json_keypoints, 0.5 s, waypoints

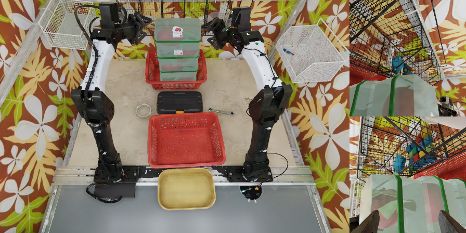R 554 -113 342, 68 61 -41, -8 -49 -87, 70. L 547 154 380, 68 -65 -34, 0 -46 89, 69. Camera -185 27 887, 49 1 -87, 0 -100 -1
{"right": {"points": [472.0, -186.1, 391.3, 557.4, -91.1, 381.1, 549.8, -135.4, 303.0]}, "left": {"points": [465.5, 232.0, 420.2, 546.7, 133.0, 419.4, 547.1, 174.1, 340.4]}}

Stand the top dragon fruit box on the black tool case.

{"right": {"points": [469.3, -180.2, 406.9, 552.8, -82.7, 406.0, 552.2, -125.6, 325.5]}, "left": {"points": [473.1, 229.1, 411.9, 555.0, 130.5, 411.8, 555.6, 172.1, 332.1]}}
